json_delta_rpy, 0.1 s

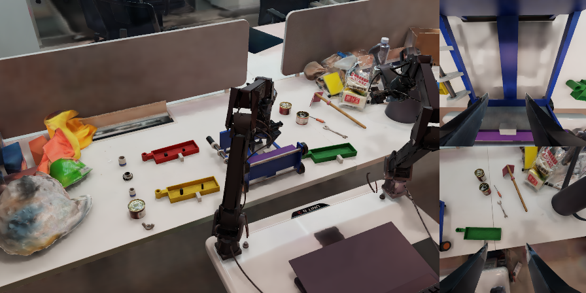R 215 -379 226, 57 -6 -82, -11 -99 -1, 61. L 302 42 89, -1 0 -100, 5 -100 0, 61. Camera -663 619 930, 73 -32 -60, -40 -92 0

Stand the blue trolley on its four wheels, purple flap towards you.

{"left": {"position": {"x": -0.7, "y": -1.2, "z": -2.0}, "grip": 0.71}}
